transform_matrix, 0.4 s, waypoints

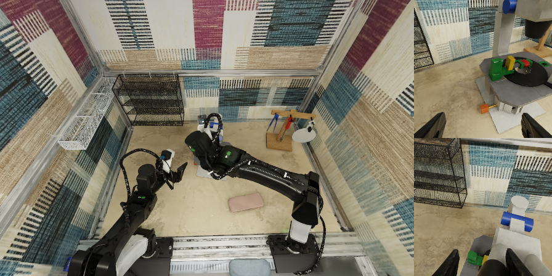R 350 64 343, 93 9 -35, 11 -99 3, 49. L 311 183 207, 82 -53 -22, -54 -84 0, 78. Camera -112 56 884, 63 -1 -77, -3 -100 -1
right matrix: 0.347 0.111 0.931 0.350 0.071 -0.993 0.092 0.064 0.935 0.034 -0.353 0.343; gripper: 0.049
left matrix: 0.189 -0.540 0.820 0.311 -0.116 -0.841 -0.528 0.183 0.975 0.004 -0.221 0.207; gripper: 0.078

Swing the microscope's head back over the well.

right matrix: 0.310 0.078 0.948 0.347 0.019 -0.997 0.076 0.063 0.951 -0.006 -0.310 0.352; gripper: 0.050
left matrix: 0.189 -0.548 0.815 0.311 -0.116 -0.837 -0.535 0.182 0.975 0.007 -0.221 0.206
